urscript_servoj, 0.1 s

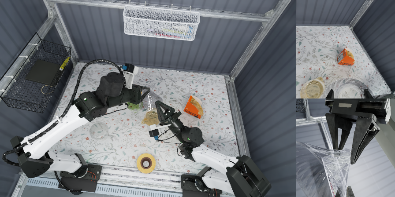R joints 43 70 22 74 -8 -82, 245 -47 337, 57 70 43, -20 -39 90, 4. L joints -45 76 85 -33 1 -32, 287 16 377, 63 -66 -41, -46 -74 49, 34. Camera -124 -23 956, 54 3 -84, 10 -100 3
servoj([0.7513, 1.2292, 0.3918, 1.2875, -0.1344, -1.4390]) # right
rq_move(243) # right
servoj([-0.7890, 1.3226, 1.4807, -0.5785, 0.0173, -0.5565]) # left
rq_move(165) # left

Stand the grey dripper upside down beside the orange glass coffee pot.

servoj([0.7558, 1.2374, 0.4013, 1.3202, -0.1122, -1.4389]) # right
rq_move(255) # right
servoj([-0.7907, 1.3284, 1.4899, -0.5480, 0.0038, -0.5468]) # left
rq_move(255) # left
